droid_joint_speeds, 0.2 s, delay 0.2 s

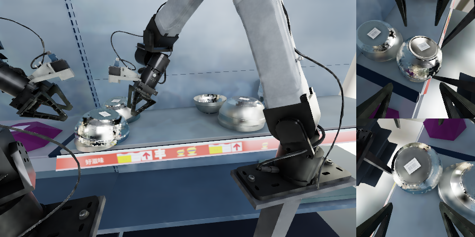R joints 33 116 84 -45 -37 -65, 300 83 86, -17 61 -78, 97 22 -4, 92. L joints 29 97 65 -70 38 108, 268 260 109, 16 -62 -77, -97 -26 1, 91. Camera -171 20 244, 90 -16 -41, -20 -98 -5

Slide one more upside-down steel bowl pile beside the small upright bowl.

[0.00, -0.01, -0.01, 0.01, 0.00, 0.01, 0.00, 0.00, 0.00, 0.01, -0.01, 0.00, 0.00, 0.00]
